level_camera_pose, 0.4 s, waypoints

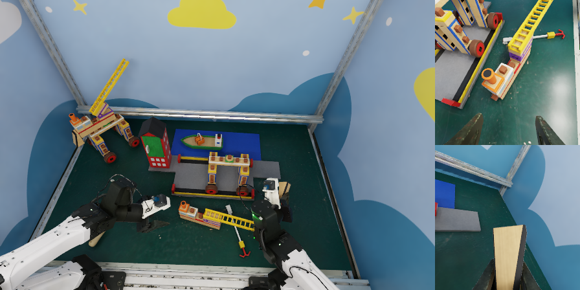R 251 730 369, 52 23 82, 78 -51 -36, 23. L -153 777 313, 75 63 21, 22 6 -97, 58. Camera 901, 3 78 62, 100 -3 0
R563682342552523582578449464023 L462694328575563521522506403058

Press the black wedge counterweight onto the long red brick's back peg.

R550677340521522595579439497000 L467681323577563507527478406054
